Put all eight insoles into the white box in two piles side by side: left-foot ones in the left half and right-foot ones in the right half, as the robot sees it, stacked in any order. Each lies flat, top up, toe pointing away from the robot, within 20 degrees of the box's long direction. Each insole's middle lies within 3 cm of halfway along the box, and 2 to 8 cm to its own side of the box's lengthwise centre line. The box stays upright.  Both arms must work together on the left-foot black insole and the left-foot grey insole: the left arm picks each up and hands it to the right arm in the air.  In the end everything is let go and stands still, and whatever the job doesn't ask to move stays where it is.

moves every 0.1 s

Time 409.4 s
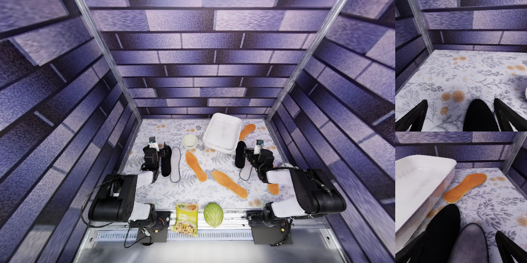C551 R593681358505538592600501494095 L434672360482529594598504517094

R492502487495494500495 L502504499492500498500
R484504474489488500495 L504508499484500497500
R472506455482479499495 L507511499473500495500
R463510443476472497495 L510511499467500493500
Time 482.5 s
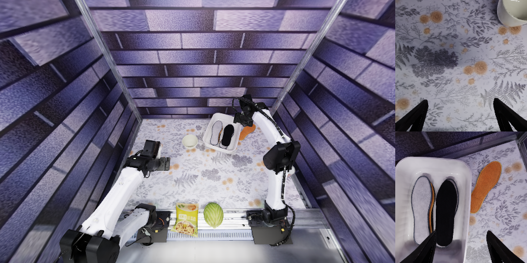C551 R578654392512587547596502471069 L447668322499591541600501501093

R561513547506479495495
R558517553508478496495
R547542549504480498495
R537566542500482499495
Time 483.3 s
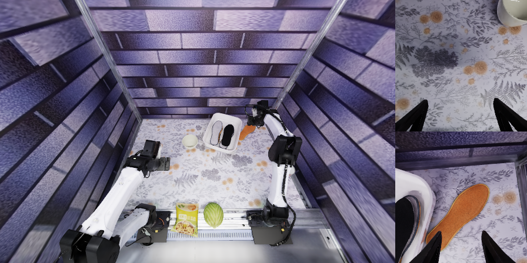C551 R604675408506586550600498490055 L447668322499591541600501501093

R494546510498495502495
R494533508499496502495
R494528505499496502495
R495528503498497502495
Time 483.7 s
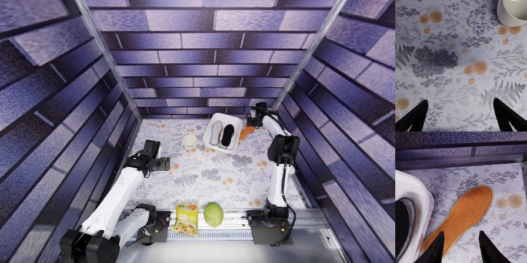C551 R604679410506586551600499492048 L447668322499591541600501501093

R495528501497497502495
R495527501497497502495
R495525500497497502495
R497521499497498501495
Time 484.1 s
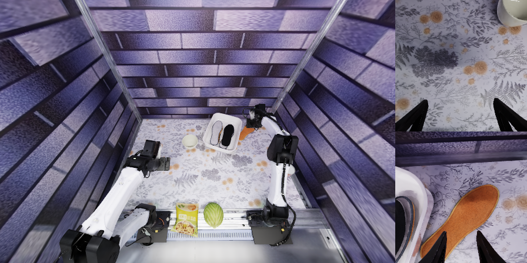C551 R603684410503587550600500494041 L447668322499591541600501501093

R498512499498499501495
R499501501500500500495
R500496502501500500495
R500496501501500500495
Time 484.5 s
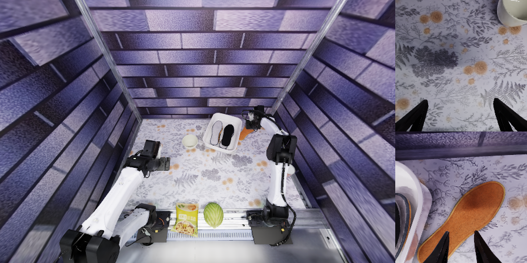C551 R603686409502587549600500494034 L447668322499591541600501501093

R500496501500500500495
R500496501500500500495
R500496501500500500495
hold
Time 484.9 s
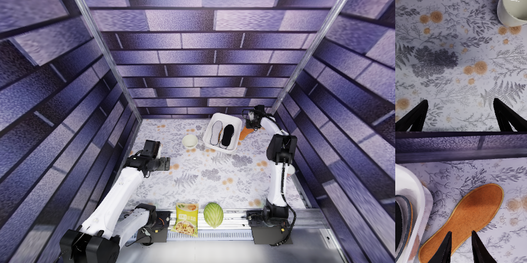C551 R603685410503587550600500494028 L447668322499591541600501501093

hold
R500502498
R500502498
R500502499
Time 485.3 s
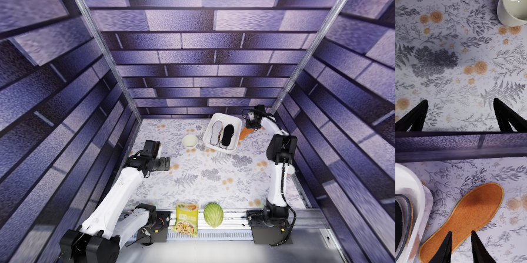C551 R603685410502587549600500494027 L447668322499591541600501501093

hold
hold
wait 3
R501511500
R501523500500499500500
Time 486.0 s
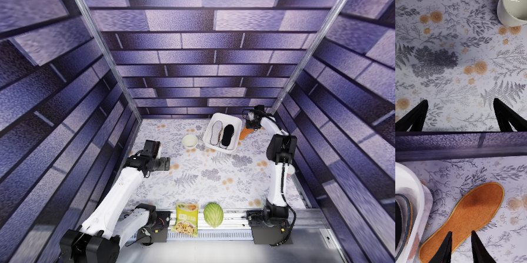C551 R603686410502587549600500495027 L447668322499591541600501501093

R501530500
R501532500
R502525502
R502518503
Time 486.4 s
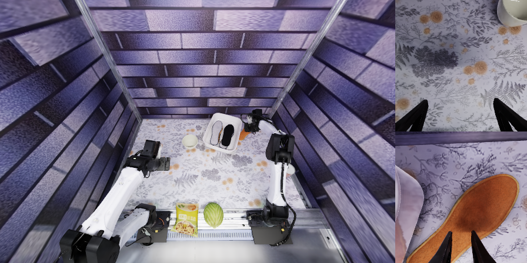C551 R603694409502588547600500495027 L447668322499591541600501501093

R502512503
R502511503
R502511501
R502513500
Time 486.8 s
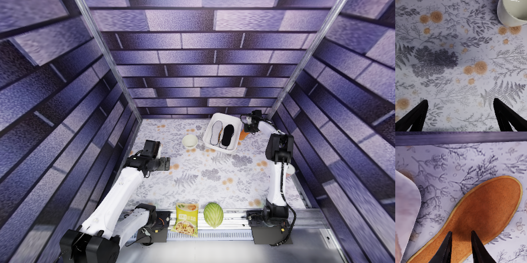C551 R603697410502587549600500496027 L447668322499591541600501501093

R502513499
R502513499
R507510494
R512510489
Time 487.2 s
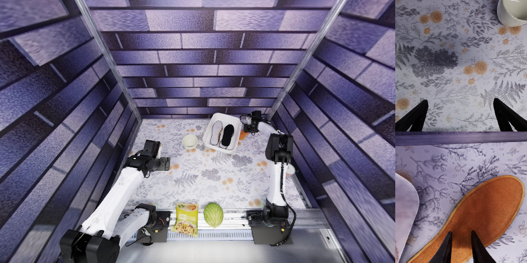C551 R603698411502586551600500496027 L447668322499591541600501501093

R515510483
R519510478
R524510473496501500500
R527510470495502500500
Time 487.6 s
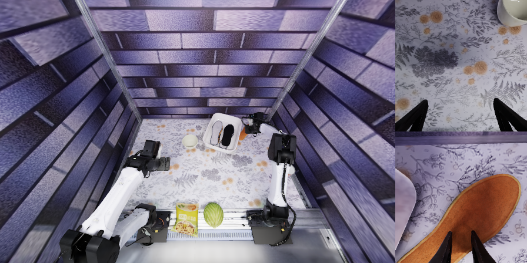C551 R605698409500584554600502498027 L447668322499591541600501501093

R527510470494502499500
R527511469493502499500
R526511469493502498500
R526511468493502498500
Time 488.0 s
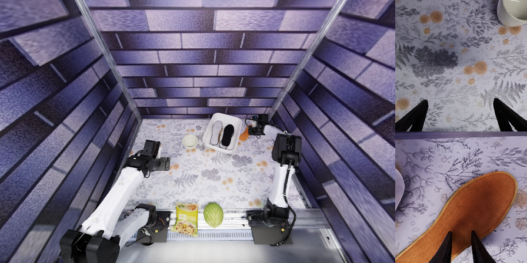C551 R610698406499584554600502498027 L447668322499591541600501501093

R521509472493502498500
R516508476493502499500
R511497480493502499500
R510485480493502499500
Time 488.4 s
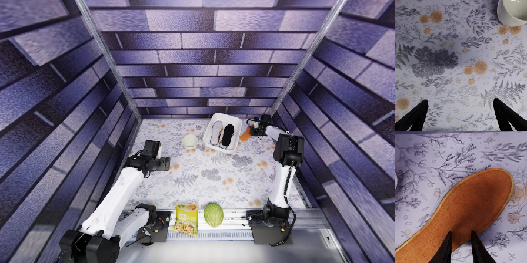C551 R613698403499585553600502499027 L447668322499591541600501501093

R510469481493503499500
R509453484495503499500
R509453490499502498500
R508459494502502498500
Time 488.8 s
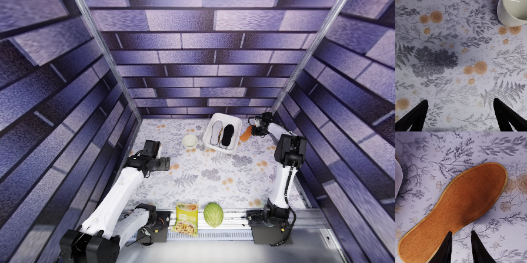C551 R613692400499588547600502498027 L447668322499591541600501501093

R508470495502502498500
R508479496502502498500
R508481497502502498500
R508480499503502498500
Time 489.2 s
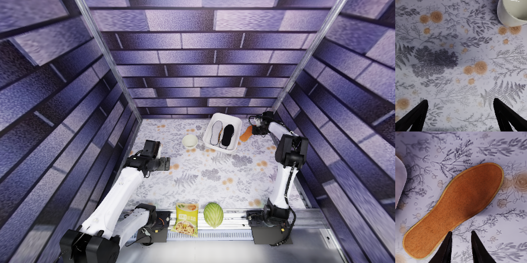C551 R613690399499589546600502498027 L447668322499591541600501501093

R507481499503502498500
R506483501503501499500
R503490501
hold
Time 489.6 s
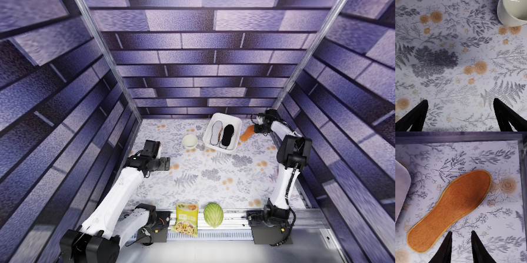C551 R615685399501587549600501496027 L447668322499591541600501501093

R499503500
R499503500
R499503500
R499503500
R499503501
R499503501
R500503500
R500503500
R500503500
R500505500500500500540
R500507500500500500540
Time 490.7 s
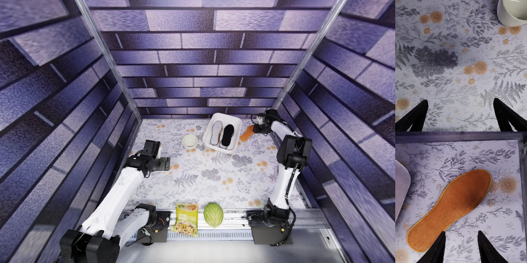C551 R615685399501587549600501496056 L447668322499591541600501501093

R500507506501508500540
R500507510502515500529
R501508517502526500519
R500509524503534500505
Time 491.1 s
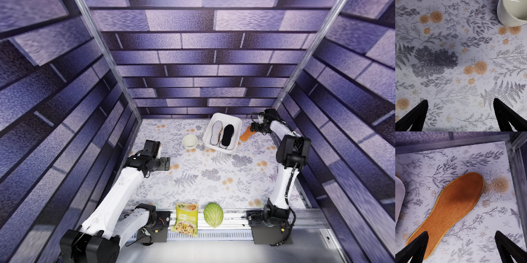C551 R617684402509586551598500482094 L447668322499591541600501501093

R499511527504539500500
R500514522502542500500
R504516516501542500500
R507516512500541499500
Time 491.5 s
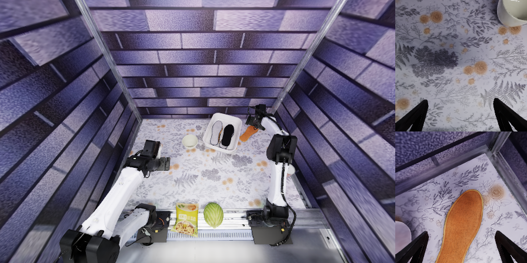C551 R615683414527582551586503449094 L447668322499591541600501501093

R507518503498535499500
R506519497496529499500
R505521489494520499500
R503521485493512499500
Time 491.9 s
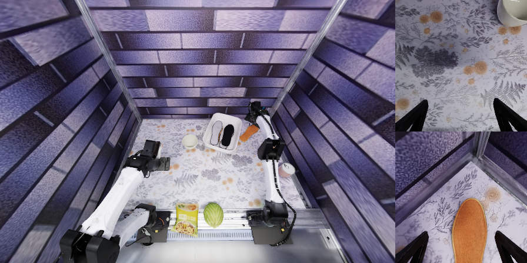C551 R617683418539580546571505430094 L447668322499591541600501501093

R502522481491507499500
R500517487493505499500
R500507492497504499500
R500504496499503498500
